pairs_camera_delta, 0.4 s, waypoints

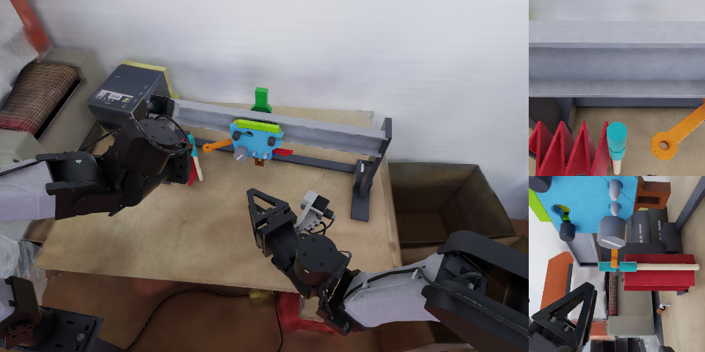R -19 50 616, -54 -68 49, 1 58 82, 50. L -165 -57 642, 19 -40 90, 98 17 -13, 33. Camera 673, 0 -58 -81

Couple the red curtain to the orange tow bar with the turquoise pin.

L: position x=+9 y=-16 z=+33 rotation rx=+0.6 ry=+0.5 rz=+0.3 grip=-1
